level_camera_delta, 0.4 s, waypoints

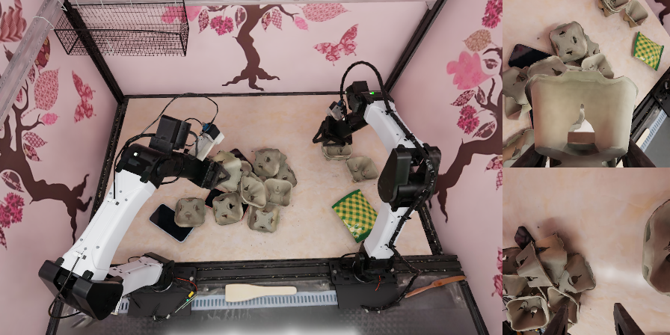R 239 775 537, -50 86 8, 86 50 -6, 39. L -89 657 355, 57 77 28, 73 -32 -60, 62. Camera 917, 0 87 49, 100 0 0

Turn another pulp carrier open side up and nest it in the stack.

R460454484496503531490 L539455545516514473496
